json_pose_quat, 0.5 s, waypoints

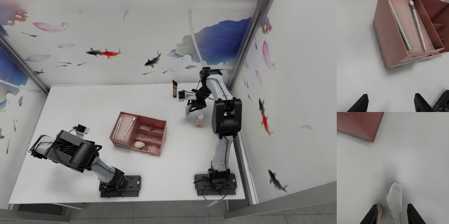R 363 -127 123, -9 46 -88, 99 9 -6, 40. L 161 347 113, 46 -61 -64, -50 -78 38, 60. Camera -191 -20 990, 52 1 -85, -2 -100 -2
{"right": {"position": [0.363, -0.127, 0.123], "rotation": [0.196, -0.660, -0.711, -0.143], "gripper": 0.040}, "left": {"position": [0.161, 0.347, 0.113], "rotation": [0.279, 0.888, -0.181, 0.317], "gripper": 0.060}}

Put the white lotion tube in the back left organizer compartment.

{"right": {"position": [0.365, -0.119, 0.121], "rotation": [0.178, -0.655, -0.717, -0.160], "gripper": 0.039}, "left": {"rotation": [0.278, 0.888, -0.180, 0.318]}}
